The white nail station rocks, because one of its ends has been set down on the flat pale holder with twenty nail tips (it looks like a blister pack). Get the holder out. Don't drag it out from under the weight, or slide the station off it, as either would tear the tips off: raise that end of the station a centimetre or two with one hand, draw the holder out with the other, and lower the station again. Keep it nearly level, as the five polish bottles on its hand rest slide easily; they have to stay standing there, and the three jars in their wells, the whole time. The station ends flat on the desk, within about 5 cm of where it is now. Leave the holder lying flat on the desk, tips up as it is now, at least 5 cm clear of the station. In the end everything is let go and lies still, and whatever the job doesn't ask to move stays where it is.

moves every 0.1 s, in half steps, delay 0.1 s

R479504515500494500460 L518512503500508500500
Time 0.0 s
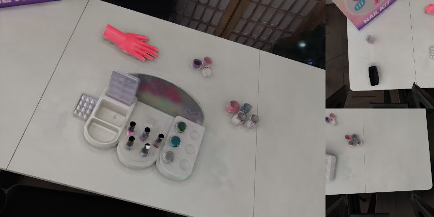C560 R620603288513588546597498476092 L407601343512587548596502472092

R461506529502488501460 L538522507500518500500
R442512543502482501475 L555532510501526498500
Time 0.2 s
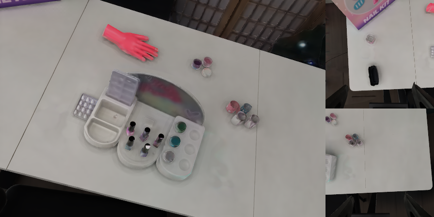C560 R618603289512588547597498478062 L408602344513587547596502471092

R436516549503480503493 L566534509503532497500
R434518550503480503500 L569534506503536497500
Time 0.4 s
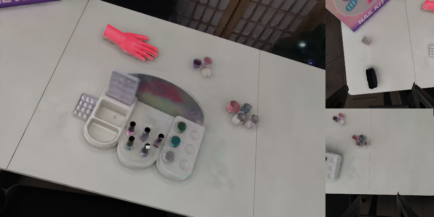C560 R613604293508587548599499484048 L412606345516587546594502465092

R432518550503480503500 L572532503503538495500
R429518549503478503500 L572530503503538495500
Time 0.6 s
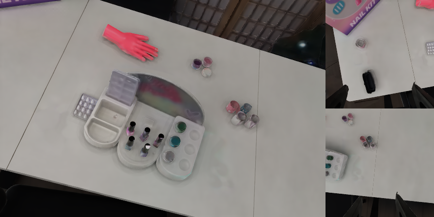C560 R607605297504587550600500492046 L417609346520587545590501457092

R431520548503478503500 L570532504503538495500
R431520548503478503500 L570536502503538495500
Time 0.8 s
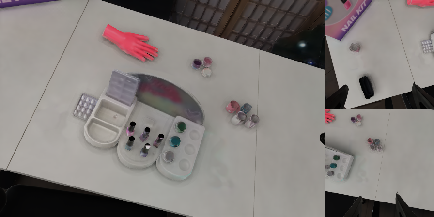C560 R601606301500586551600501499046 L422612346524587544586501450092

R429520549503478503500 L570540502501540496500
R429520549503476503500 L569540500501540496500
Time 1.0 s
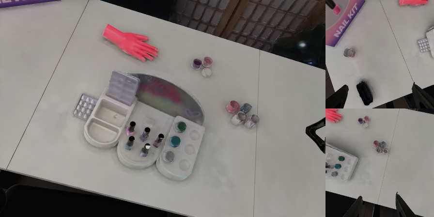C560 R595607305496585552600501506046 L427615347529586542582501442092

R429522547503476503500 L569540500501540496500
R424522546503474503500 L568540498501540496500
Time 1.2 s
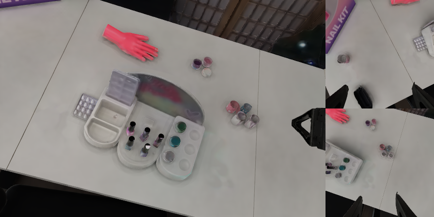C560 R590609309493585553599501512046 L432619347533586539576501435092

R422522545503472503500 L568538498501540496500
R420524546504468505500 L566540496501542496500
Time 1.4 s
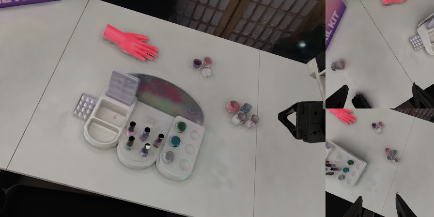C560 R584610313489584553598501518046 L436622348537586536570500428092

R420522546504466505500 L565540495501542496500
R419518544506464505500 L565540493501542496500
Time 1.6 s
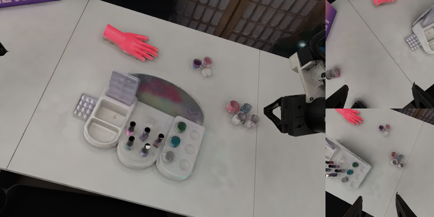C560 R578613317485584553597502525046 L441626348540586533563500422092

R415516545506462505500 L565540493500542494500
R414508547510462505500 L567542492502544493500
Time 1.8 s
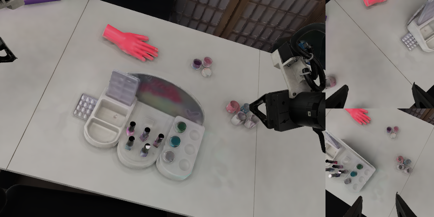C560 R573616320480584551594503533046 L445630348543585529556500417092

R419502544510464505500 L562540489500542494500
R419500542512462505500 L563542487500544494500
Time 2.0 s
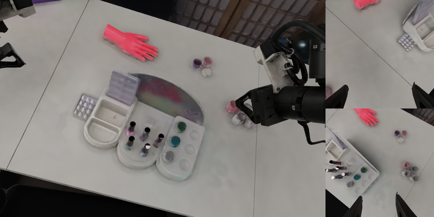C560 R567618324475583549591503541046 L449633348546585525548500412092

R415500545512460507500 L563542487502544493500
R422500541512462507500 L557538487502540493500
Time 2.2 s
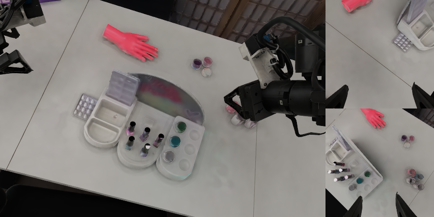C560 R561620327470582548587504548046 L454637348549585520539499408092

R420504539511460507500 L558542484500544494500
R416504540512456507500 L562544483502546493500
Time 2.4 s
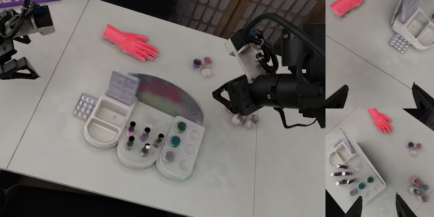C560 R556622330465582546583504556046 L457641348551585515530499405092

R425498534512462507500 L556536485502542493500
R422504532512458507500 L555538483501544491500
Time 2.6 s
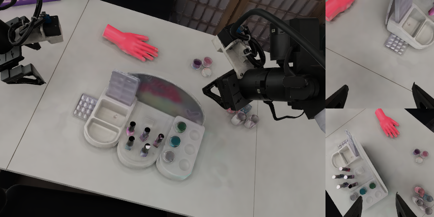C560 R551624333460581544578504563046 L461645347552585510521499402092

R419504535512456507500 L560540484503548491500
R430500530512462507500 L553530488503540491500
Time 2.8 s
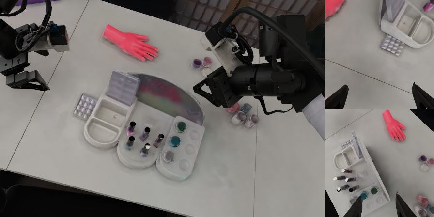C560 R546625336456580541572504569046 L464649346553585504512498401092

R430506524511462507500 L553526488503540489500
R436502522511462507500 L552516492507538488500
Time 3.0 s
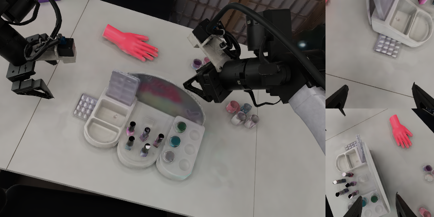C560 R541627338452579538566504575046 L467655344553585498502496400092

R436498522513462509500 L555516496507538488500
R449500511508470506500 L547502498509530487500
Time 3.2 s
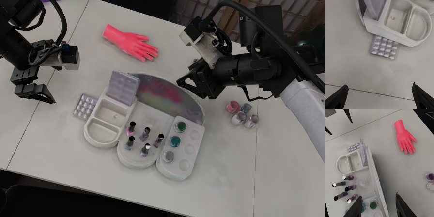C560 R537628341448577536560503580046 L469658343553585493494495400092

R456500505506474506500 L545496503508528485500
R458496507508476506500 L541492504508524485500
